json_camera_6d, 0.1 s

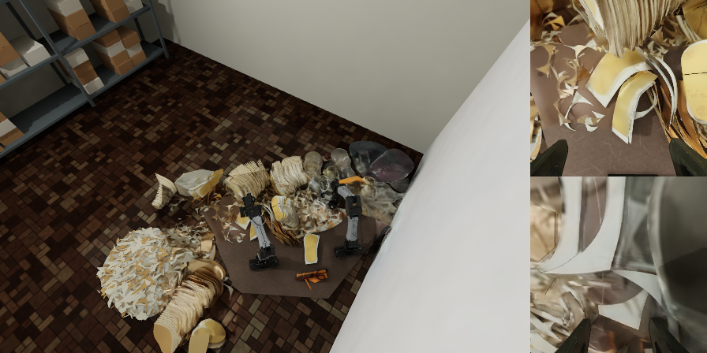R 538 234 2186, -5 63 78, 46 -68 58, 53. L -99 230 1831, -8 9 99, 99 -13 9, 92. Camera 1973, 0 -55 -83
{"right": {"position": [0.538, 0.234, 2.186], "rotation": [-0.888, -0.383, 0.255, 0.457, -0.677, 0.577], "gripper": 0.053}, "left": {"position": [-0.099, 0.230, 1.831], "rotation": [-0.135, -0.987, 0.082, 0.987, -0.127, 0.094], "gripper": 0.092}}

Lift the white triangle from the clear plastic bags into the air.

{"right": {"position": [0.536, 0.239, 2.192], "rotation": [-0.890, -0.380, 0.251, 0.452, -0.673, 0.586], "gripper": 0.054}, "left": {"position": [-0.098, 0.230, 1.831], "rotation": [-0.135, -0.988, 0.080, 0.987, -0.127, 0.094], "gripper": 0.092}}
